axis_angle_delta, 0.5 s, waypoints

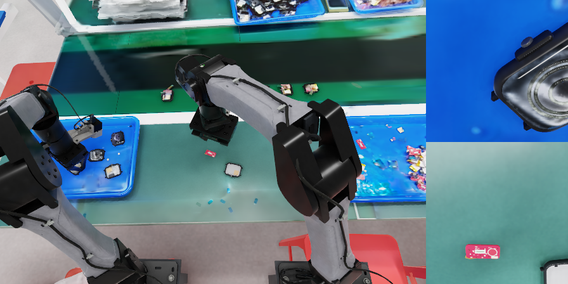R 327 29 80, 2 0 -100, -36 -93 -1, 48. L 285 425 24, -11 9 -99, -57 -82 -1, 44. Camera -3 0 702, 46 5 -89, 2 -100 -5

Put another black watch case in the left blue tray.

right position: -0.7 -0.1 -0.1; rotation: -0.42 0.85 -0.33 1.7; gripper: 4.6
left position: -1.2 -0.1 -0.8; rotation: -0.12 0.99 -0.08 3.2; gripper: 3.8
